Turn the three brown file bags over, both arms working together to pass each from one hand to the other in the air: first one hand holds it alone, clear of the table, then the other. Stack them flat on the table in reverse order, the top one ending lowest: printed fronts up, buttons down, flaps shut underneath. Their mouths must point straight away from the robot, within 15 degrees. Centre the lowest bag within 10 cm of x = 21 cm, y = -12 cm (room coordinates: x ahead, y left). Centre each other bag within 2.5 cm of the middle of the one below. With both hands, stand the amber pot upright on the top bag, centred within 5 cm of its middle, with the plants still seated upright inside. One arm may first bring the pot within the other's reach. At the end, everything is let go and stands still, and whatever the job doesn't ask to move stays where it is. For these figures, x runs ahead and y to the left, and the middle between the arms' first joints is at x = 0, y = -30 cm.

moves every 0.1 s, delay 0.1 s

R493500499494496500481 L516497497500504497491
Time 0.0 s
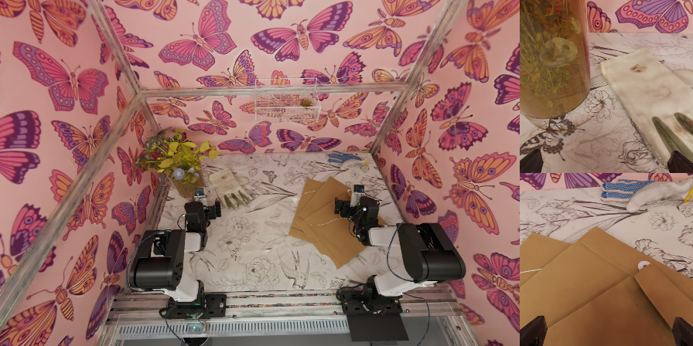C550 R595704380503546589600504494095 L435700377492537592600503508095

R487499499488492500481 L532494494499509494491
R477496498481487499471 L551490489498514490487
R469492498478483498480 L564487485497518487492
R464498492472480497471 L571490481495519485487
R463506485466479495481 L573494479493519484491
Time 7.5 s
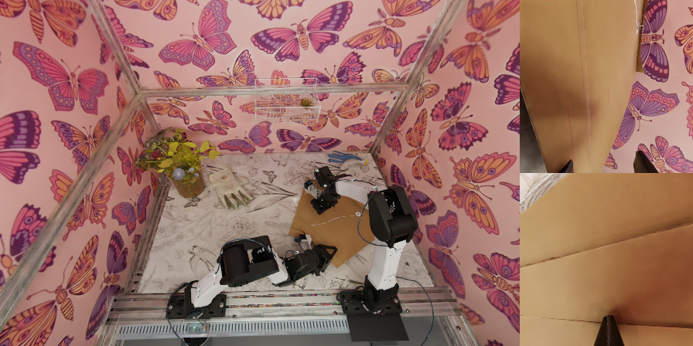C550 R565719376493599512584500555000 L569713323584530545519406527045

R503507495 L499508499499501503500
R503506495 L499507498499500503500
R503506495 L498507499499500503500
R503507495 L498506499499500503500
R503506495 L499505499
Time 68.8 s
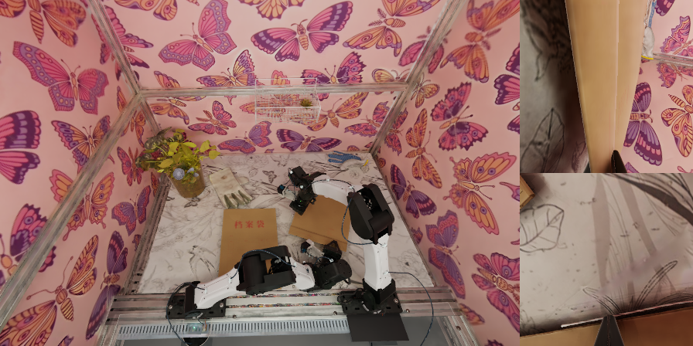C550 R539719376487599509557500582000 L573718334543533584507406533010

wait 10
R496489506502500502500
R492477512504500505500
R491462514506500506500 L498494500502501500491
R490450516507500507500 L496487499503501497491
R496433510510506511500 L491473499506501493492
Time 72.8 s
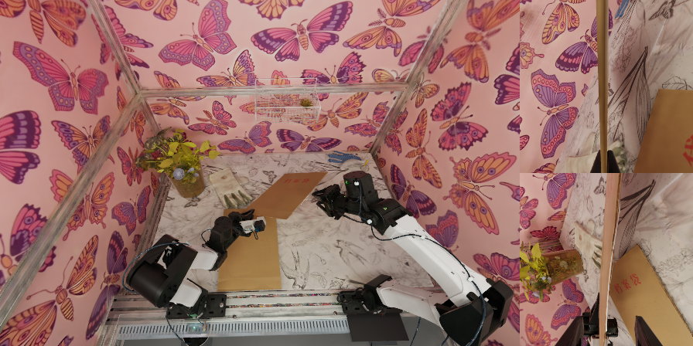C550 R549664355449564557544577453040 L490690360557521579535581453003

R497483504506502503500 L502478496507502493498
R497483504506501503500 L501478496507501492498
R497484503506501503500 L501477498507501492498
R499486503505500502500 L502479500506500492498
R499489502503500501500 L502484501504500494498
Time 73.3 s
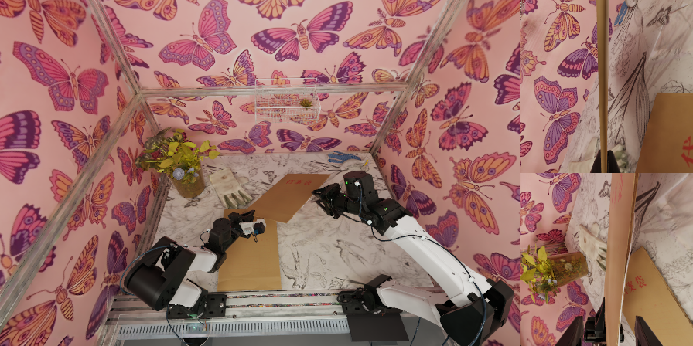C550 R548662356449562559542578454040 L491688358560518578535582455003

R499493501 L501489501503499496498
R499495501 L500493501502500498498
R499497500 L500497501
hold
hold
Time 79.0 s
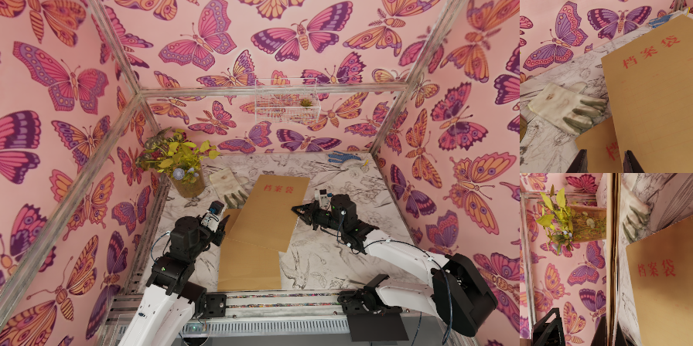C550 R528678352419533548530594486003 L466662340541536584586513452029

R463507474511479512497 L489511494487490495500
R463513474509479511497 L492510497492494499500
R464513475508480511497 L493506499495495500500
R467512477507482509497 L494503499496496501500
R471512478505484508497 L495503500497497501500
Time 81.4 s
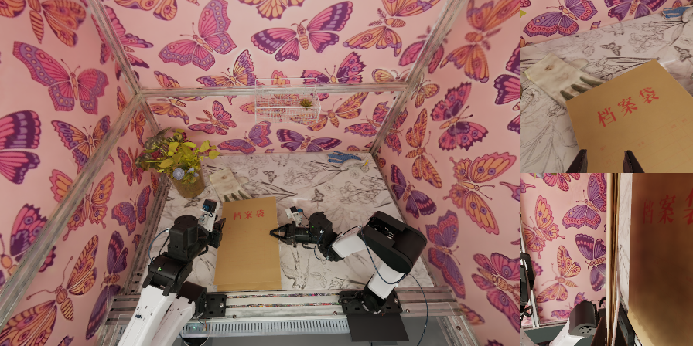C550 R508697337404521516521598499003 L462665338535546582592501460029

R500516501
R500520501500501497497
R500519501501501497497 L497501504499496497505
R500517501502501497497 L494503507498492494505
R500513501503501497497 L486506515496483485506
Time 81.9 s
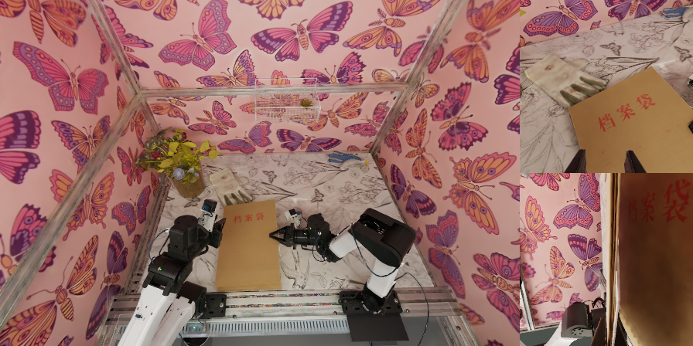C550 R508703337404524516523597496003 L462665338535546582592500461033

R501511502502501497497 L478509522494474478500
R501508502502501498517 L470515530493465469506
R501506502502501498517 L466519535493460462505
R502511502502501495514 L461520539496454455507
R502518502502501492500 L458517542499450450500
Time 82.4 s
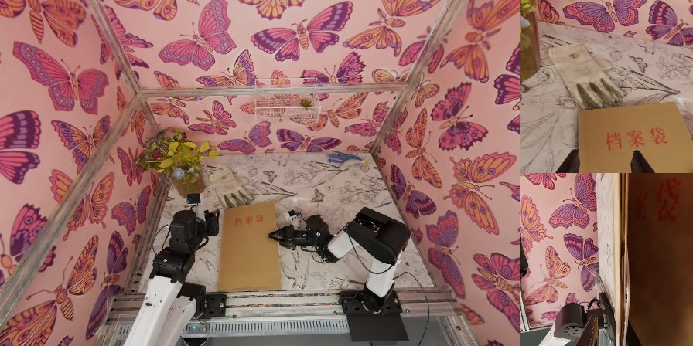C550 R508705337404525516525597498019 L452670347517545588595470497042

R503529502501501486500 L457514544504448447506
R505539502500501481500 L455511545509446446500
R507542501499501479500 L455509542514447448506
R510542500498501479500 L456507539517449451500
R516534498497501482500 L459504533519454457506
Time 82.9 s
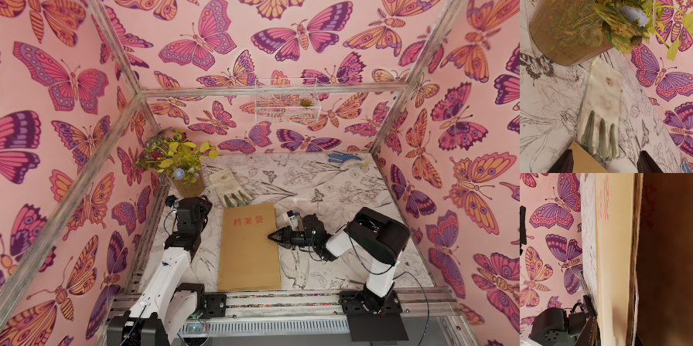C550 R508710338408535516536593501020 L438681363486546588546425547051

R521526498498501485500 L462501528520458461500
R528517498498501489500 L470496521518467470506
R534510499499501491500 L477491516516475478505
R538503498499501493500 L485487510513484487500
R536499494498499495500 L490489505509490492500
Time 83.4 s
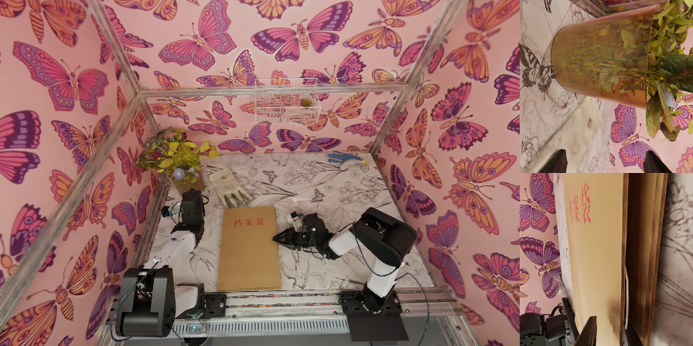C550 R514715339413546518547588500020 L429685372466542584493410542060

R525500491497498496500 L492494501505494496500
R516506490496497496500 L494497500502496498500
R510512488495497495500 L495498499501497499500
R509513489495498496500 L496499499
R508511491496499496500 L496500499
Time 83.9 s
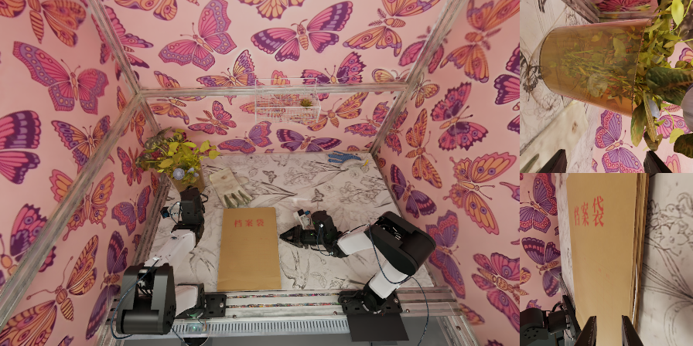C550 R520712339413546518547588501020 L427683373464539585486408537060

R508510492497499497500 L497500499
R507508494497500497500
R504504497
R502501499
hold
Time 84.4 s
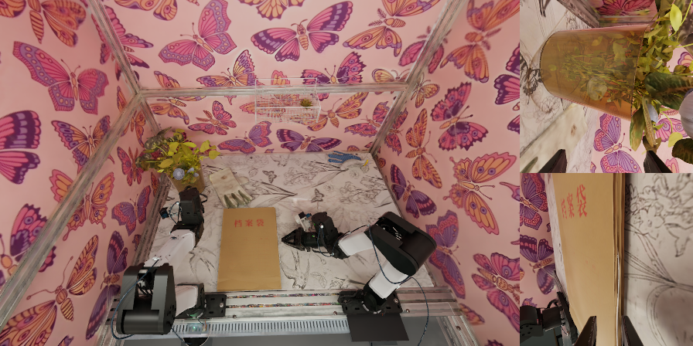C550 R522715337415550516550586498020 L426683373462539584486408536060

hold
hold
R499487505504496502511 L496501508500499501500
R497474510507491505511 L491503517501497501500
R494458517511485508515 L487504525501496501500
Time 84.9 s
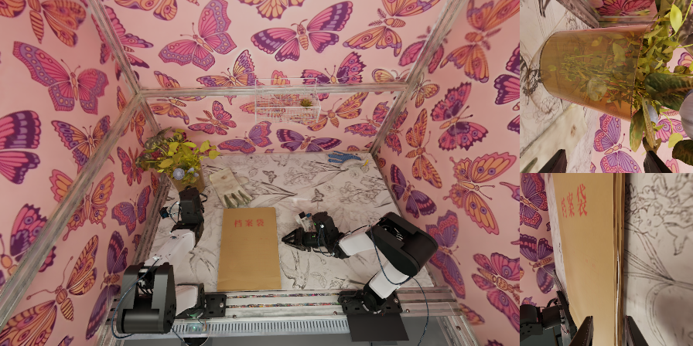C550 R522715337415550516550586499025 L426683373462539584486408536060

R490447521514481511510 L485504529502496501500
R489451519515479511515 L486501527503498501500
R489460514514478511510 L488501526
R481475514514478510511 L491503523501501500500
R473487517513479510507 L494505522
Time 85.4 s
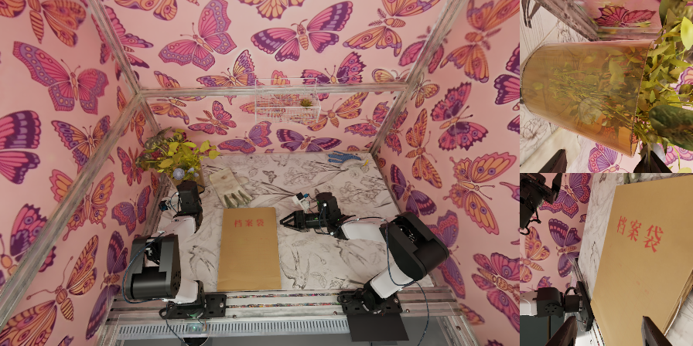C550 R520695348406535507535590526051 L419686384456539581484408535060

R457496522514480510510 L497505518
R446495526516481511506 L499505514499503500500
R433490529519482513509 L502504509499503500500
R426487529521483514507 L503501506
R429489527519486513510 L503502503
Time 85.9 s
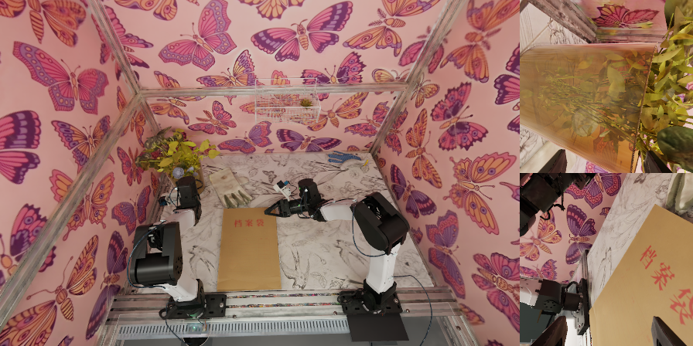C550 R501694360403524490517587546066 L417688389456539581483408535060

R434493524516488512506 L503503502
R449497518512492509509 L503503502
R461500513509494507507 L503503502
R478502505505496504500 L502502502
R487503502503497503500 L501501501
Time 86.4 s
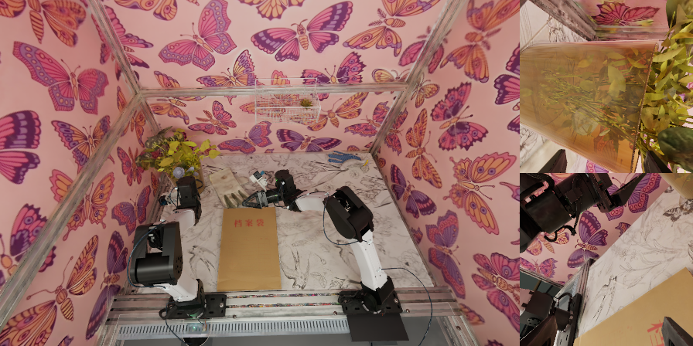C550 R480690368403514482500579562079 L417688389458540581483408536060

R492505499 L501500501
R493505499
R493506500
R493506500
R494506499
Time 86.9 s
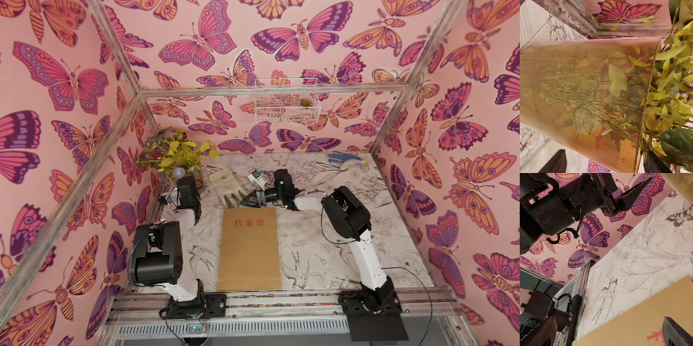C550 R479690369403513481498578563080 L418688389458540582484408537060

R495503498
R497499499
R499498500
hold
hold
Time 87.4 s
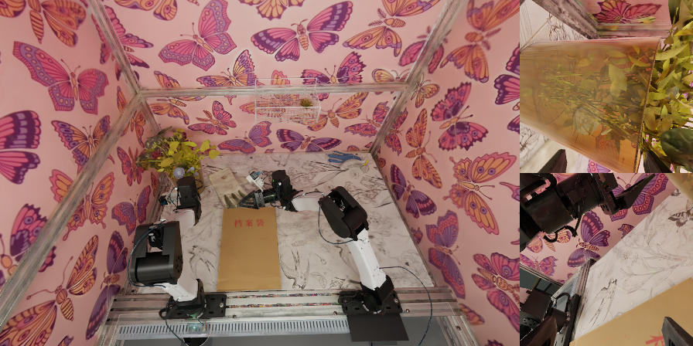C550 R477691368403512480496577564080 L418688390458540582484408536060

hold
hold
L498502504
L497504508498500499500
L495507511496500498500
L494508510494500497500
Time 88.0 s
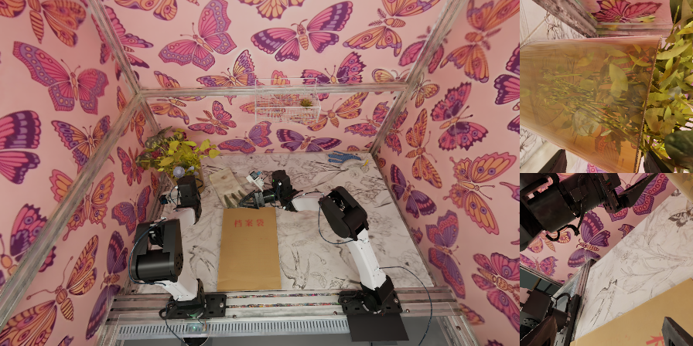C550 R477691368403512480496577564080 L417688392459540582484408536060

L496511502486500494500
L499516496479500491500
L502522489470500487500
L504528483464500484500
L504533478464500484500
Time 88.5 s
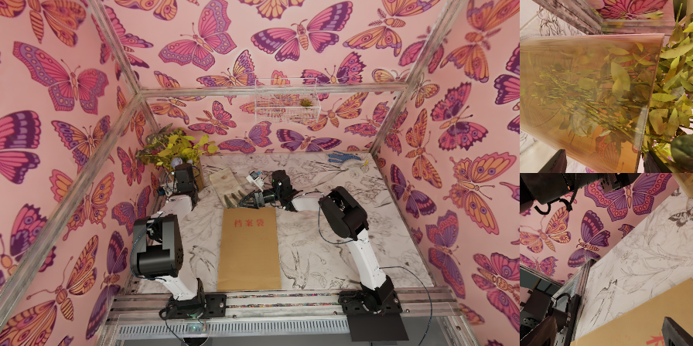C550 R477691368403512480496577564080 L416685396461549578480413544060

L504538472465499485500
L505541469471499489500
L504538471477499492500
L506530471483498494500
L506527469484498495500
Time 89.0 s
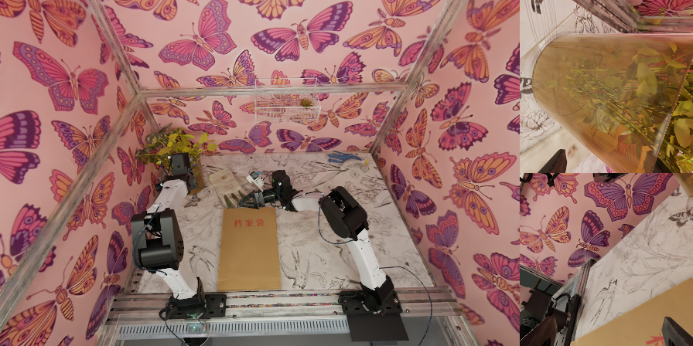C550 R477691368403512480496577564080 L417685395470571564471429564060

L508525465486498495500
L510524462487499496500
L512522458488499497500
L514520454489498497500
L516519450488498497500
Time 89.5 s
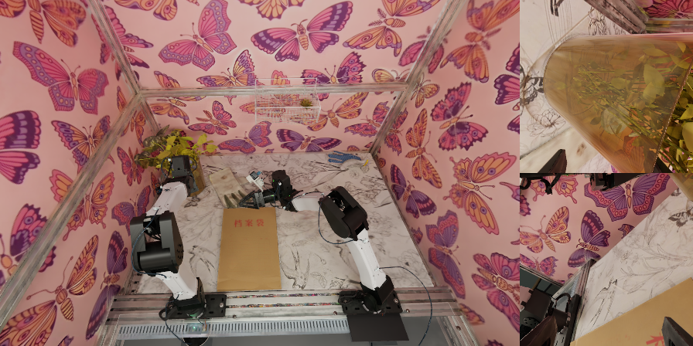C550 R477691368403512480496577564080 L418687392470572562469431566060

L517519449488498497500
L517520448488498497500
L517520447488498497500
L517520446488498498500
L517520446488498498500
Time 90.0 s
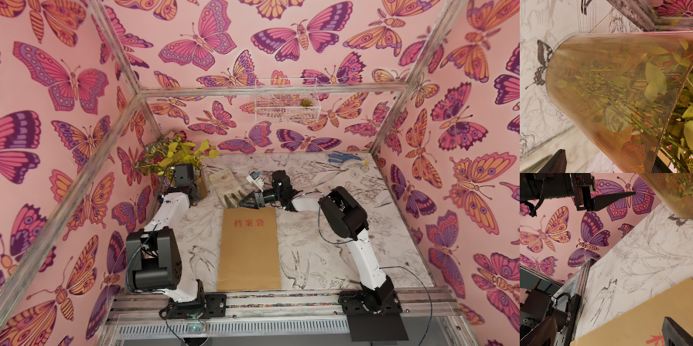C550 R477691368403512480496577563080 L424687381471573562469432566060

L517521446489498498500
L516521445489498498500
L516522445488498498500
L515522446488498498500
L515522446488498499500
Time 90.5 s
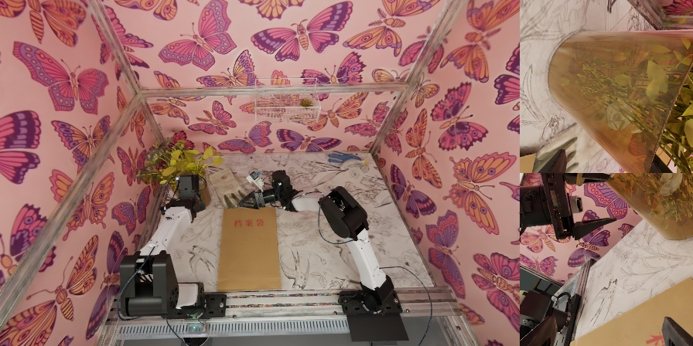C550 R477691368403512480496577563080 L430687369472573562468432566060

L514523445488498499500
L513523446488498499500
L512523447488497499500
L510523448488499499500
L509524448487501500500
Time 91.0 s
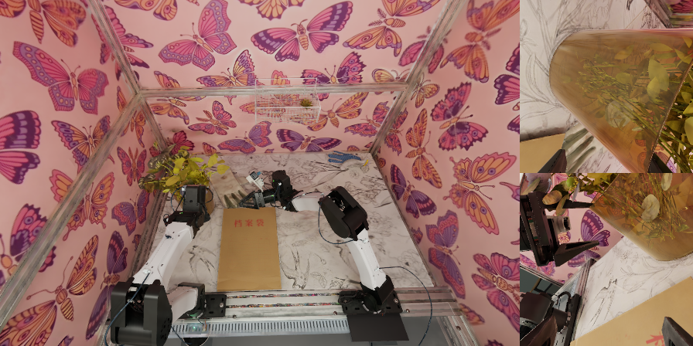C550 R477691368403512480496577563080 L436687358473573563468431565060

L507524449488503500500
L508524451488505501500
L507524454490505502500
L507523456491506503500
L505522460493505503500
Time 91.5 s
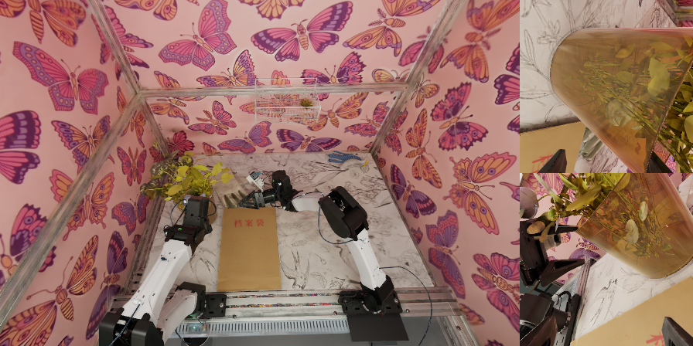C550 R477691368403512480496577563080 L440687347476572565472431566060

L504521464495504504500
L502517470500503505500
L500513476505503506500
L497510480507502507500
L495509484509501508500
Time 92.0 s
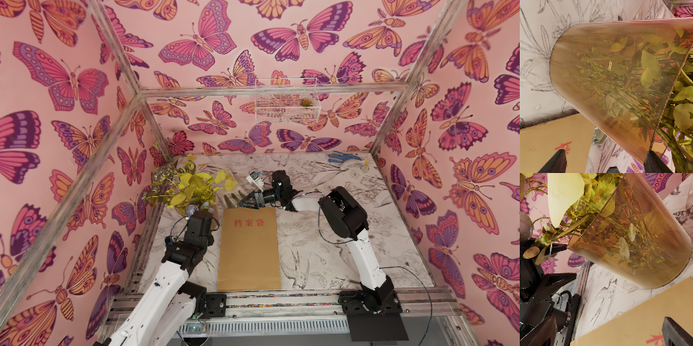C550 R477691368403512480496577563080 L443688339479566573479425562060

L497508482507503507500
L499511477504505506500
L500513474500506505500
L499519472496506506500
L495523477494503507500
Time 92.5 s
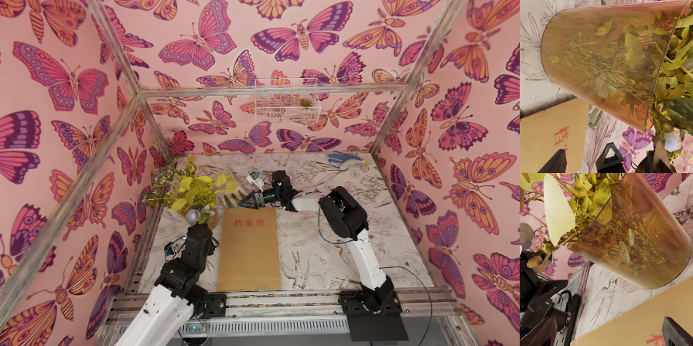C550 R477691368403512480496577563080 L446686334486554583485416552060

L492523483493501506500
L490521488493498506500
L491518491494498505500
L492517492495498505500
L491517492495498504500
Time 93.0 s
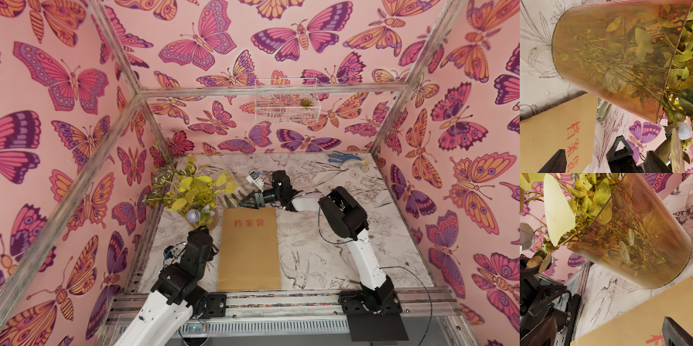C550 R477691368403512480496577563080 L446688331488555583489416554060

L492514493496498504500
L495507495497499502500
L497503498
hold
hold
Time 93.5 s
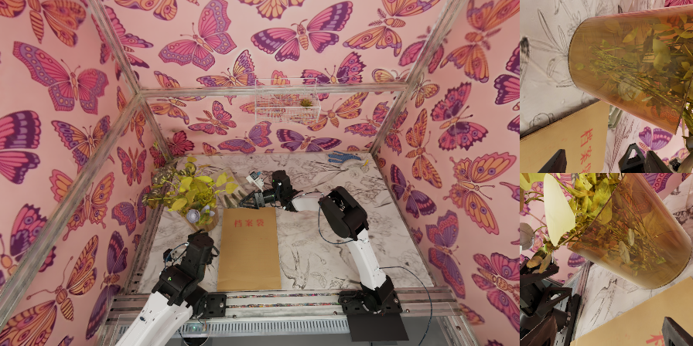C550 R477691368403512480496577563080 L445692329485558580491419557060

hold
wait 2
L502500503501508498500
L503502505501516496500
L497501507503516494500
L498498508504517494500
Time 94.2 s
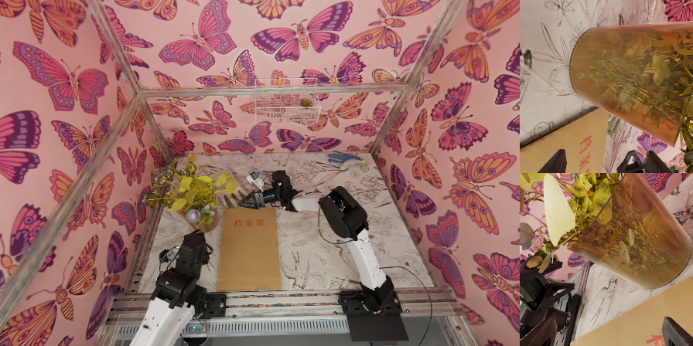C550 R477691368403512480496577563080 L440693329484558580488419557060

R495501502501500501500 L499494511507519495506
R491502503501499502500 L498490514510519496506
R481505507502497505500 L488490517511518496506
R471506509504495507500 L480490519511517497500
R464507508505494509500 L471492523511516495506
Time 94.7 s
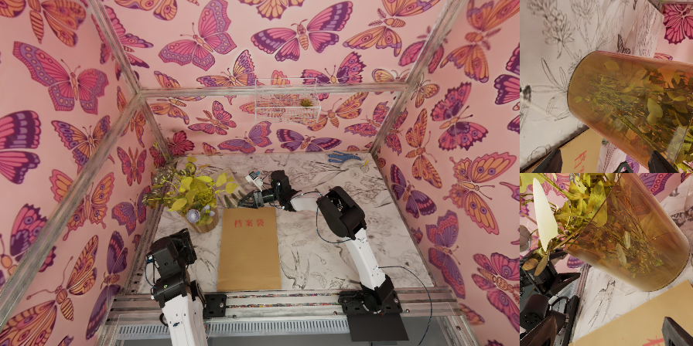C550 R475693370403511479495577563080 L427695330488558581483419556067

R462505505505493510500 L468491527513517496505
R465503503505493509500 L471489538514519495507
R468501502504494508500 L471483548516520496500
R475501499503496506500 L475478557518521497506
R479502496502497504500 L480479559518520497500
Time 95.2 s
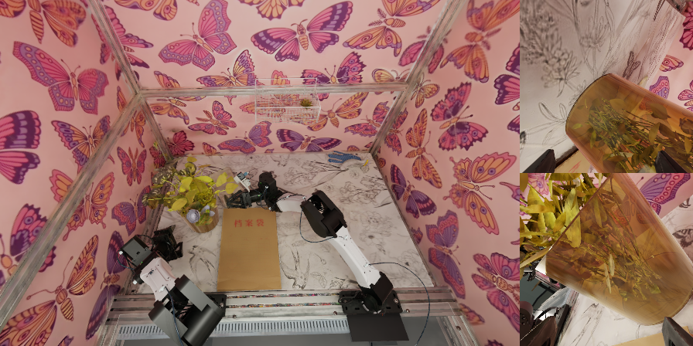C550 R462698373404504474485574566080 L414703338508559580472424559077

R482504494501498503500 L491480553517518497500
R482505495501499502500 L501483547517517495500
R485505496 L507487535513514495500
R488504498 L509491526510511494500
R492503500 L507490518508508496500
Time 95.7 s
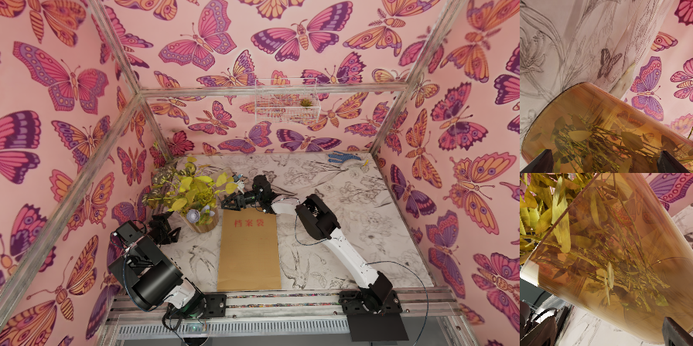C550 R456699371404502471482573566080 L410703353526549583476420555080

R494502501 L505488513507506497500
R495502501 L504488510506504498500
R495502501 L503488509506504498500
R495502501 L504489509505504498500
R495502501 L504490508505504497500
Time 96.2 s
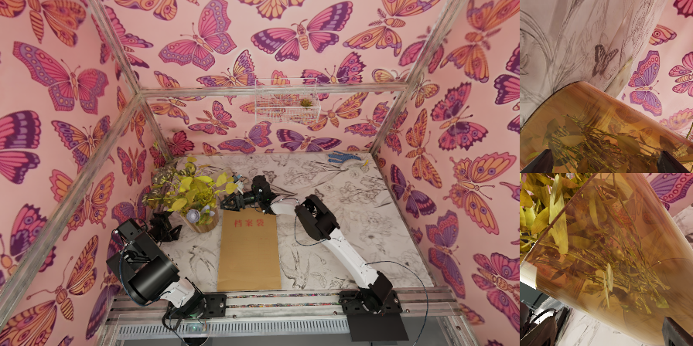C550 R455699371404502471482573566080 L411703356529546584477418553080

R496502500 L503492507504503498500
R497501499 L502495504502502498500
R499498499 L502497502
R499497500
R500497501
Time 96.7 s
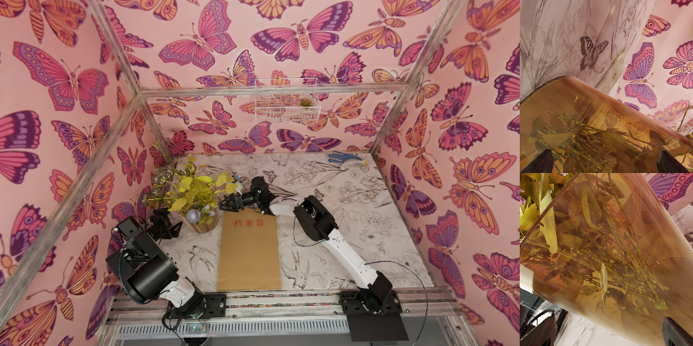C550 R454701371404502471482573566080 L411700358532542585477417550080

R500497501 L500502499
L500502499
hold
hold
hold
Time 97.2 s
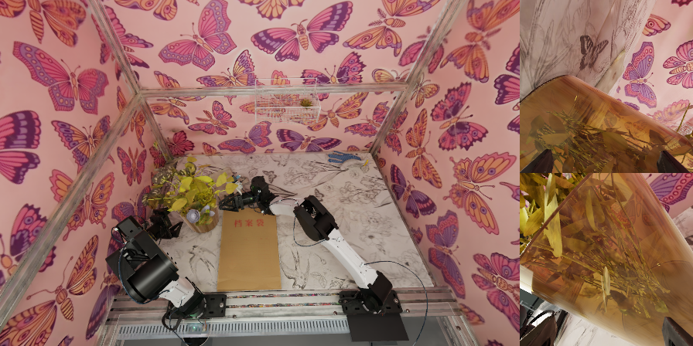C550 R454700371404502472482573566080 L412700358533542584477417551080

R496500500 L502501501
R491500500 L503501502
R487501500 L504501504
R485504498 L504501504
R486507491498498498500 L510501501500501499500
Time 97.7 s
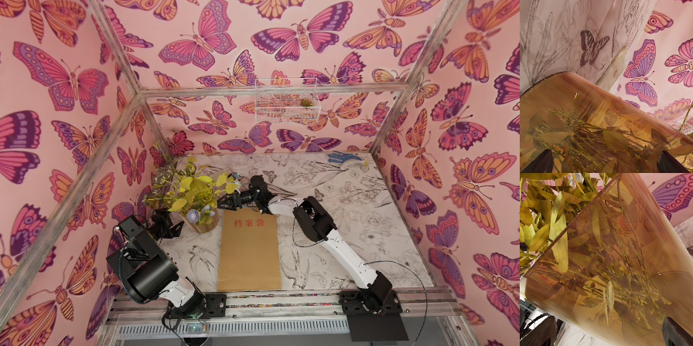C550 R451698371404500472480570568080 L413700359534542584476417551080

R486509485497497497500 L516501498500504496500
R485508478497496497500 L525501495500507493500
R481508472497495497500 L532500493500510490500
R477497466499494499500 L539493492502513487500
R473487460500493501500 L546485492504516485500
R474473460502493502500 L545475493506517486500
R474460461504494504500 L544464494508517487500
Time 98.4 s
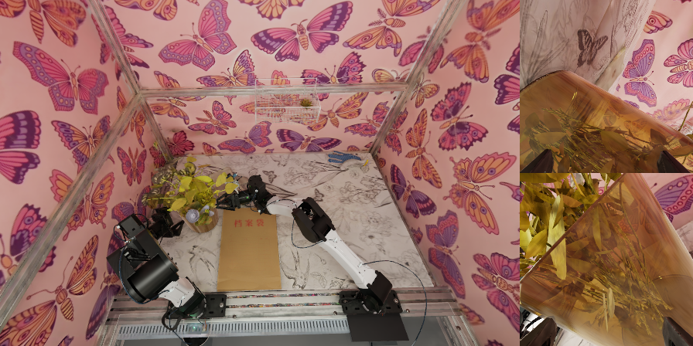C550 R450697372404499471479570569080 L413700359534542584476418551080

R475447460505494506500 L544454495510518488500
R476435461507494507500 L545445497513519488500
R481437459506495506500 L549448495513521487500
R486444457505495505500 L553455491511522485500
R495455452504495503500 L560466485510524483500
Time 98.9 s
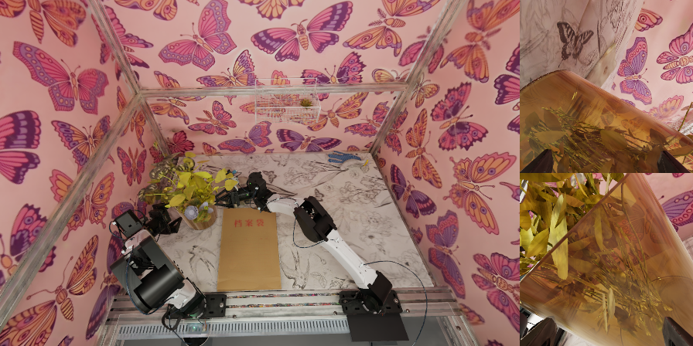C550 R450691372404497472477567571080 L413693359533542585478417550080

R503462450504495503500 L566473480510526482500
R511465448505495504500 L572474475511528482500
R518466448506495505500 L576474471512529481500
R525467448507495505500 L581475467512529480500
R530466449508496505500 L583474464512530478500
